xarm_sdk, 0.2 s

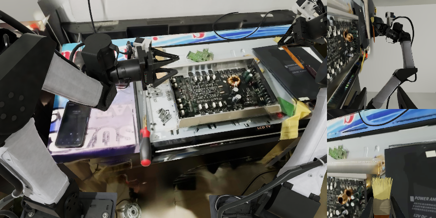R 499 -378 123, 41 39 -82, 19 -92 -34, 23. L 333 -15 177, 23 -97 -1, 0 -1 100, 42. Camera -72 -1 554, 57 2 -82, 2 -100 -1
right.set_servo_cartesian([499.5, -378.3, 122.7, -157.6, -26.9, 1.4])
right.set_gripper_position(210)
left.set_servo_cartesian([333.0, -15.0, 176.6, 90.7, -0.1, 13.2])
left.set_gripper_position(384)

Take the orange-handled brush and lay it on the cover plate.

right.set_servo_cartesian([502.5, -409.6, 100.6, -166.7, -26.5, 8.2])
right.set_gripper_position(0)
left.set_servo_cartesian([337.5, -12.1, 178.7, 90.8, 1.0, 15.2])
left.set_gripper_position(385)
